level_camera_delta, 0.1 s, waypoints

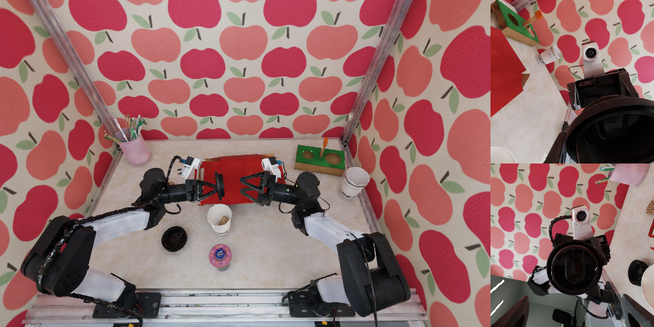R -15 590 409, -98 -7 17, -4 98 20, 87. L -105 626 426, 99 3 16, 10 -89 -45, 10. Camera 861, -1 76 65, 100 2 0

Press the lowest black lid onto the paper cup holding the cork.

R498502496501498500501 L504496498505499496493
